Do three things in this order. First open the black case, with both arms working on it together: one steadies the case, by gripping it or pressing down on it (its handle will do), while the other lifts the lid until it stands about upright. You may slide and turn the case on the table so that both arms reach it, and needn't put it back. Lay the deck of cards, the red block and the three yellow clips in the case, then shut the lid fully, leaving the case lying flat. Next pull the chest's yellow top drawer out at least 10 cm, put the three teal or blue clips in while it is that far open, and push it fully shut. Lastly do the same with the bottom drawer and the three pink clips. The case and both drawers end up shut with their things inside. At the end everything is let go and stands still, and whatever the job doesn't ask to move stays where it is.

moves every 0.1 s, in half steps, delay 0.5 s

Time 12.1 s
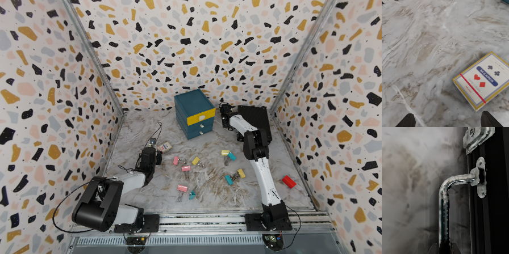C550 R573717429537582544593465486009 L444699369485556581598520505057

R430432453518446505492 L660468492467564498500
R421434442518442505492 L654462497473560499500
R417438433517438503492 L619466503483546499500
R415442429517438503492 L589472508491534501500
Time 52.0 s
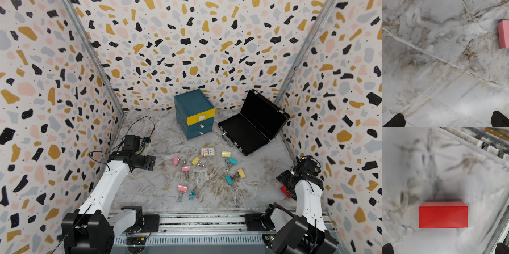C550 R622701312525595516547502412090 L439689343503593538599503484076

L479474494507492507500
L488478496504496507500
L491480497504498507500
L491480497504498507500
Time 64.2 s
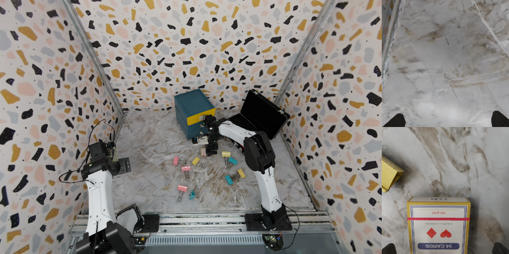C550 R526713375487599497496502600085 L412683332486592538596503529076

R501510497
R501508497
R501506497
hold
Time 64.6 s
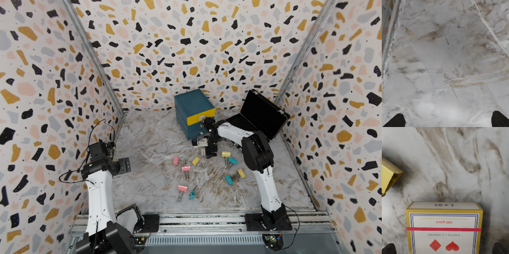C550 R526715374487599496496504600085 L412683332486592538596503529076

R503502501
hold
hold
hold
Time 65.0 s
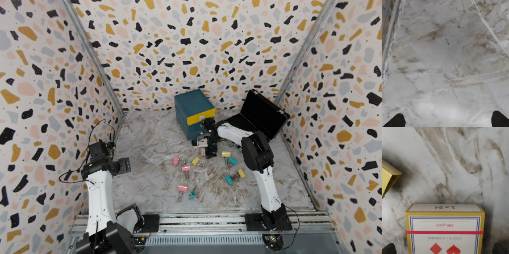C550 R526716374487599496497504600085 L412683332486592538596503529076

R503500501502500499460
R503500501502500499460
R503500501500500500477
R503500501500500500487
R503500501500500500486
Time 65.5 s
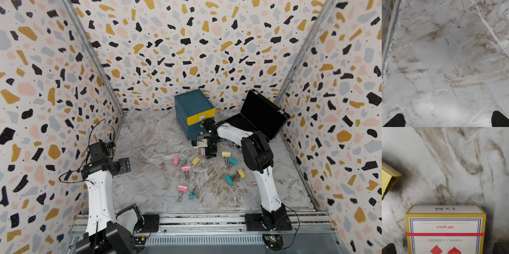C550 R526717374487599496498504600085 L412683332486592538596503529076

R502500499500500500486
R504500495499500498490
R508500490496500498490
R513478491495502496490
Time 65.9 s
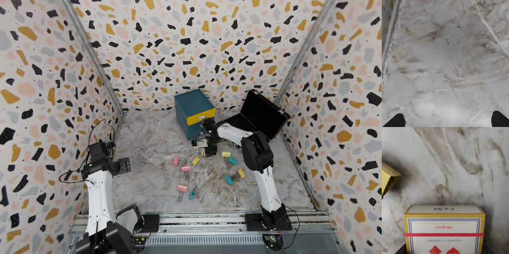C550 R526717374487599496498504600058 L412683332486592538596503529076

R519458490495504496490
R558434505495520496490
R594412522499536498490
R634400543503552501490
R655396556508562502490
R658410554507564500490
R655430549506564501490
R651452546504564502490
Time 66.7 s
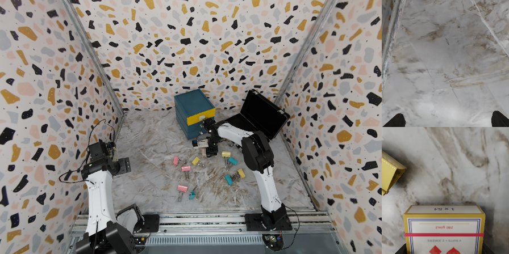C550 R529716373489599493501507600058 L412683332486592538596503529076

R651460551506564501490
R655470556510564501490
R655480560510564501490
R651494568513562501490
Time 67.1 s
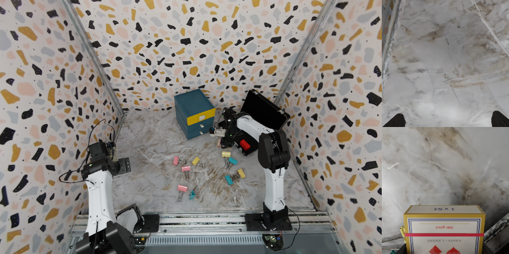C550 R551705381488599499529505596058 L412683332486592538596503529076

R646510576514560500490
R605530565514542500490
R564540553514528500490
R526538528507514500490
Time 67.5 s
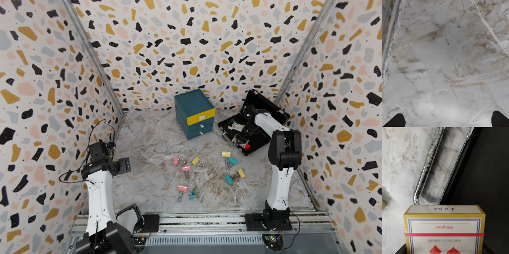C550 R580703388489599502563505578058 L412683332486592538596503529076

R499538510501504502490
R496526501
R495514503
R497500509
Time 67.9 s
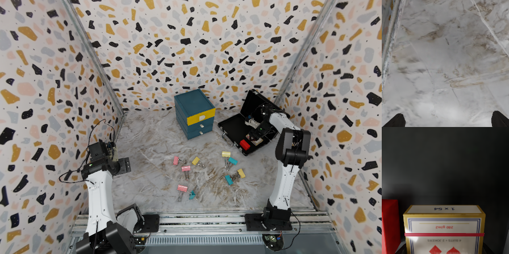C550 R602708395491599508583503556058 L412683332486592538596503529076

R497494514
R496494512
R498494511
R498494511
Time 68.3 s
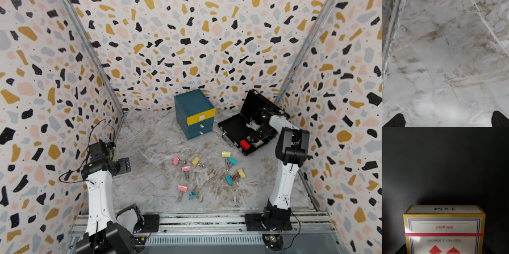C550 R604714395491599507585503553058 L412683332486592538596503529076

R497496509
R497496507
R497496507
R499496506
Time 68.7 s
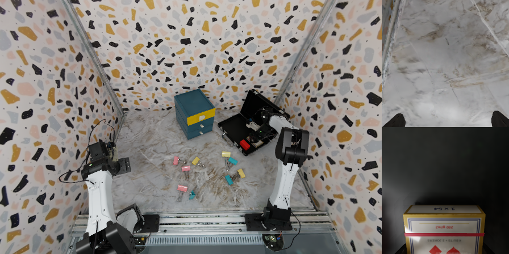C550 R604714395491599507585504553058 L412683332486592538596503529076

R501496504
R501496504
R499496503
hold
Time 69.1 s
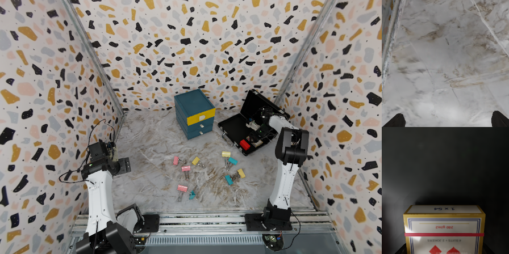C550 R604714395491599508585503553058 L412683332486592538596503529076

hold
hold
R498502494497500502519
R498502487494500502519
R501476487493502500515
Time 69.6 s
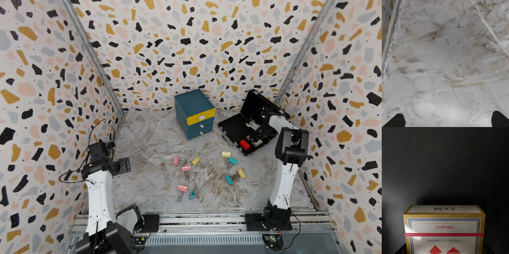C550 R604714396491599509585503553058 L412683332486592538596503529076

R503454486493502500500
R476422489503516498500
R451406487513528494500
R404420456511544495500
R375436434514554496500
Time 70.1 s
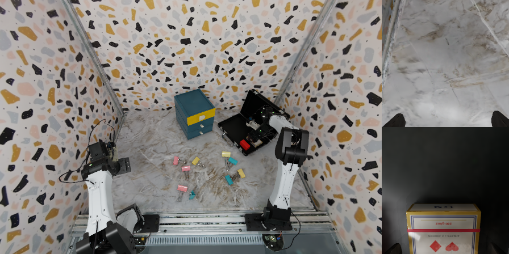C550 R603713396491599509585503553075 L412683332486592538596503529076

R363470409508564497500
R367496394501572497500
R380506395496574498500
R389506398498574497500
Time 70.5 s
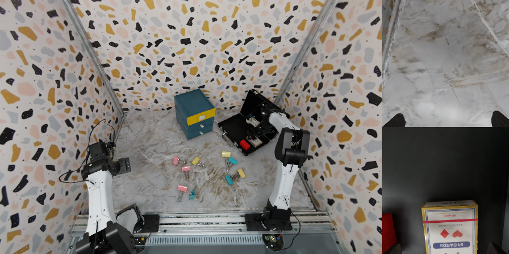C550 R601707397491599511587503549076 L412683332486592538596503529076

R418498423501562497500
R442494442502550499500
R483490471506536498500
R513490487507526496500
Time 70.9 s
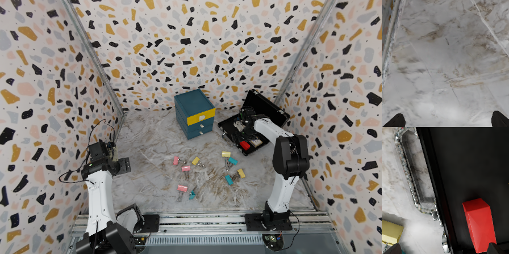C550 R574700382493599513595502531076 L412683332486592538596503529076

R524490493506516494500
R522488497507510493500
R522488497507506493500
R522488497507504493500
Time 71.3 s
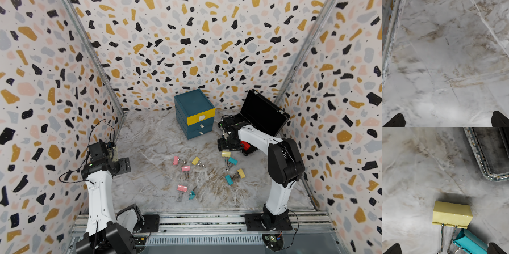C550 R551703367495599510600505506076 L412683332486592538596503529076

R519488499506504494500
R513494501504502495500
R510500501
R506504498
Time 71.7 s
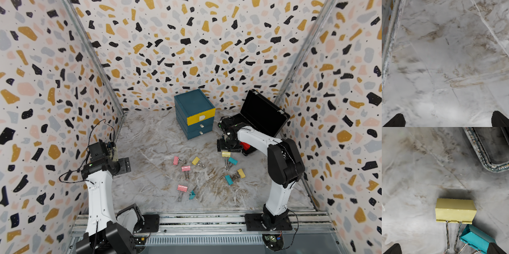C550 R551703366495599510600505498076 L412683332486592538596503529076

hold
hold
hold
hold
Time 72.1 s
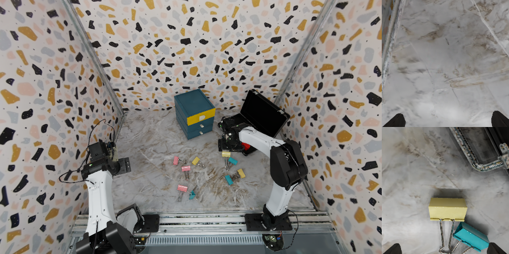C550 R553701366498599513600503497076 L412683332486592538596503529076

R494516521505502504500
R489532541512506507500
R490560543509506506500
R493588536502506503500
R501596512492504498500
R506586494488502496500
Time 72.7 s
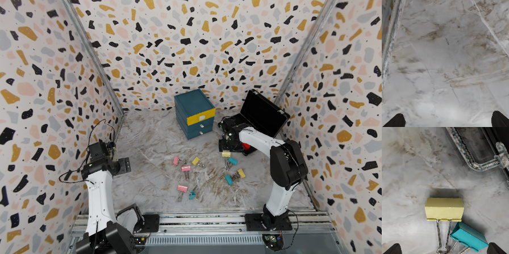C550 R554701366499599513600502496076 L412683332486592538596503529076

R503552493491502497500
R499530498
R498520501
R498520501
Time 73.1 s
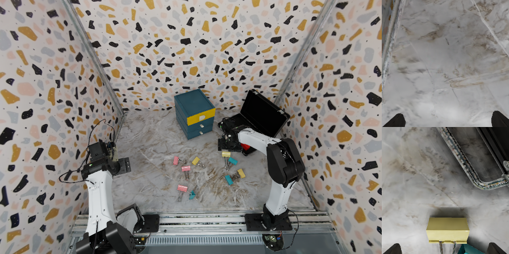C550 R553708371497598517600504494076 L412683332486592538596503529076

R500520500
R499518498
R498508501
hold
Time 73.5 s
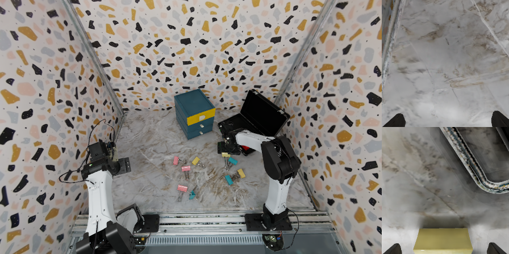C550 R554714370498599514600503493076 L412683332486592538596503529076

R498498504
R498496504
R498496504
R498498504
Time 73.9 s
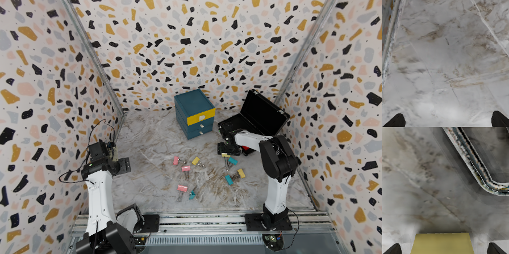C550 R554717370499599512600502493076 L412683332486592538596503529076

hold
hold
hold
hold
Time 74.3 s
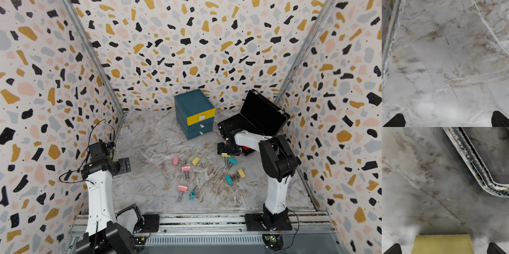C550 R554717370499599513600502492076 L412683332486592538596503529076

R499500498500498500460
R499500498500498500460
R500500500500500500475
R500500500500500500485
R499500498500500500485
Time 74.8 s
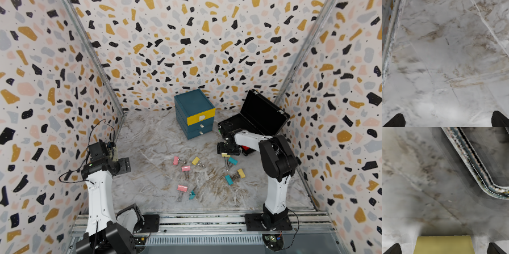C550 R554717370499599513600502492076 L412683332486592538596503529076

R500500500500498500485
R503500493497500499490
R506502487494500499490
R508480476489496498490
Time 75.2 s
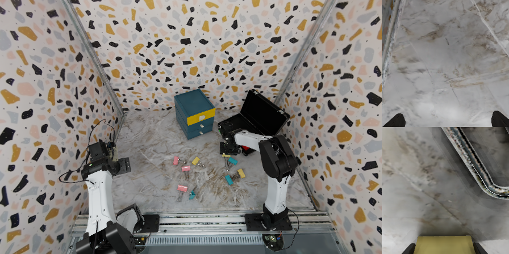C550 R554717370499599513600502492048 L412683332486592538596503529076

R509456463483494497490
R513414484487474502490
R517376511493456507490
R546394566502440511490
R575432602506432513490
R596484605500430507490
R598526593489428502490
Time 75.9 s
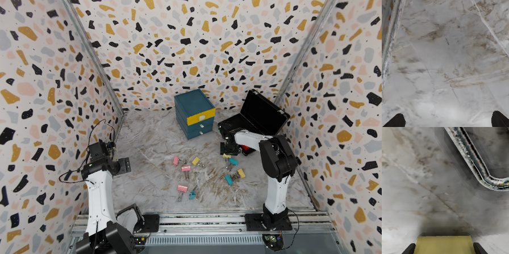C550 R555716369500600510600501493048 L412683332486592538596503529076

R580540581490430499490
R564530582496434501490
R541530569504446502490
R523540557508460502490
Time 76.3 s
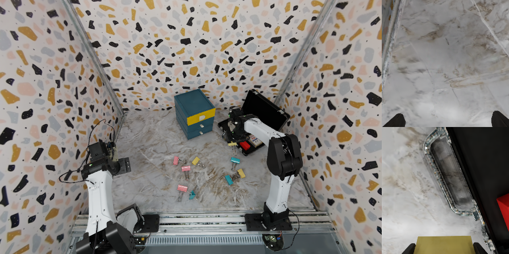C550 R564699384494599514599504515048 L412683332486592538596503529076

R504552514499472503490
R494554494495482503490
R489534491496488505490
R489520491496492505490
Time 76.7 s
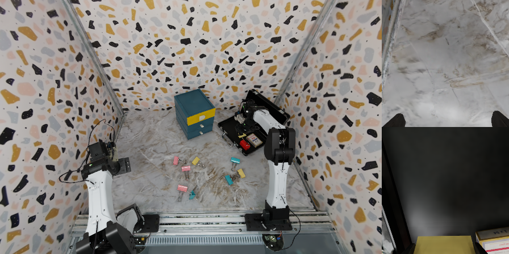C550 R581705400493599510593503537048 L412683332486592538596503529076

R488512493496494505490
R489510495498496504490
R491510494498496504490
R489508495499496506490
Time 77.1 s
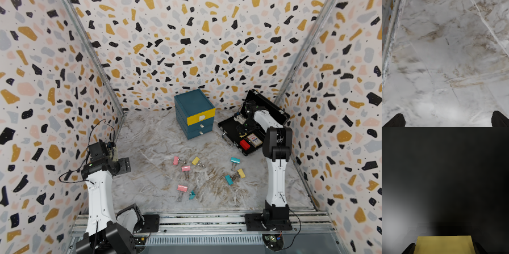C550 R585712406493599510586501551048 L412683332486592538596503529076

R491508494498496504490
R493508493
R496506493
R497506495
R498504497
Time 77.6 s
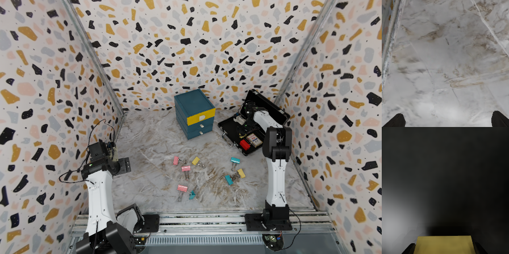C550 R585713406493599510585501552048 L412683332486592538596503529076

hold
hold
hold
hold
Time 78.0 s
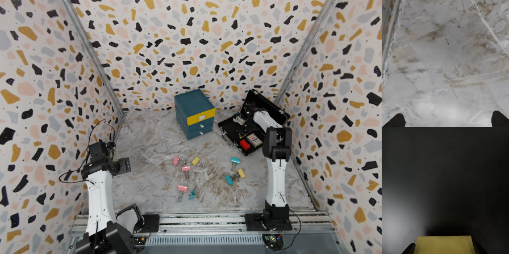C550 R584714406491599510584502553048 L412683332486592538596503529076

R502502492496502501518
R501502487493502500518
R499480484494500502515
R496456483492500503500
R491418487504486507500
R487384492517472508500
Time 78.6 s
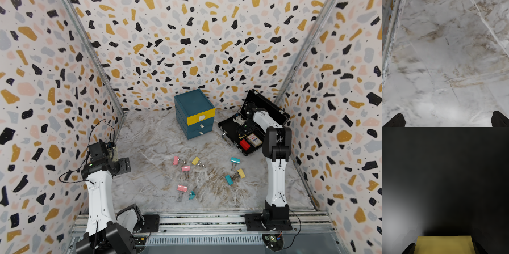C550 R584714406491599509584503553049 L412683332486592538596503529076

R485396469523456509500
R487402451528444510500
R487430415524432511500
R489452400521424510500
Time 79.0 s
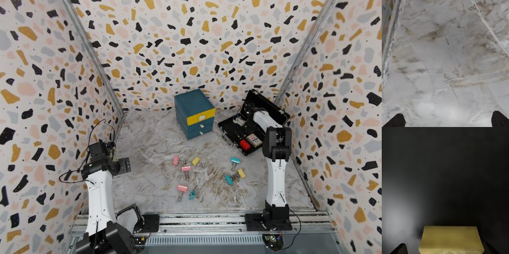C550 R584714404491599505584505553065 L412683332486592538596503529076

R488468373517412511500
R485472359515402512500
R485472347516396513500
R488474340514392514500
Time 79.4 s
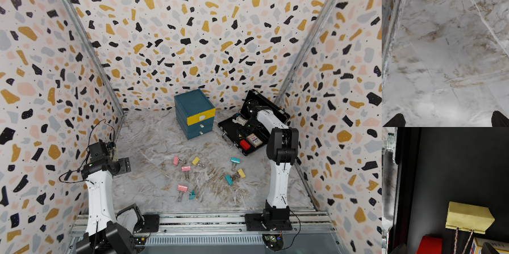C550 R582705399485599507574507567065 L412683332486592538596503529076

R488478340513396516500
R489484342510400515500
R490488372508420512500
R493490402507438510500
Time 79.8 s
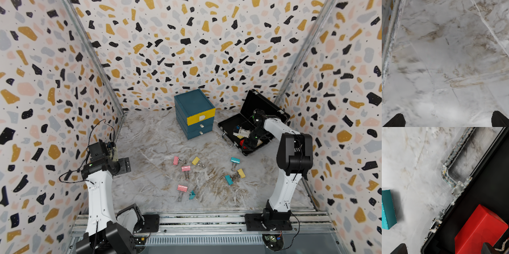C550 R581704375477597499537510592065 L412683332486592538596503529076

R495488446507462507500
R496486469503478505500
R498484482502490503500
R497482485
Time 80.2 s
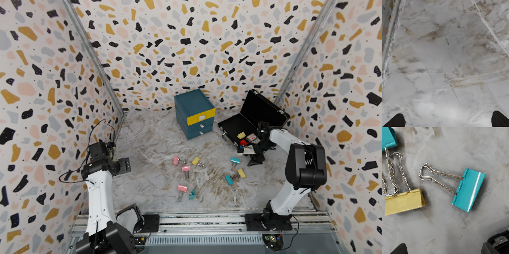C550 R580704352473596490489507599065 L412683332486592538596503529076

R497482485
R497482485
R497486485
R498492487
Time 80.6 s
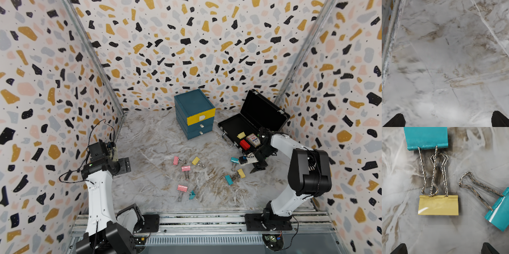C550 R580705344473596487469504595065 L412683332486592538596503529076

R501498490
R501500494
hold
hold
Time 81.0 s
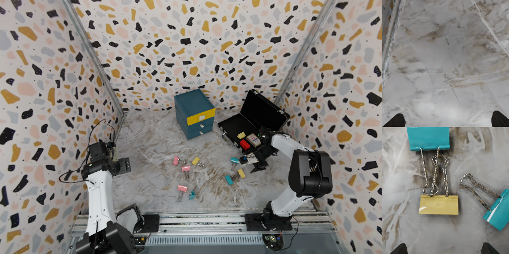C550 R579704344473596488467503594065 L412683332486592538596503529076

hold
hold
R490516521510502501509
R480534542522504500509
